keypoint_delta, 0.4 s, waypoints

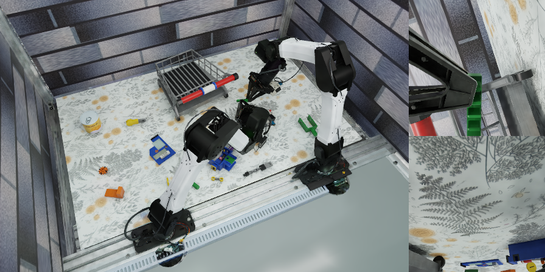R 180 864 819, -49 84 -25, 40 -5 -92, 12. L 145 861 787, -15 14 98, -28 94 -18, 16. Camera 955, 0 81 59, 100 0 0

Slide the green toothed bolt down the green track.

R501500499503500493498500502 L500500500499504499501496501
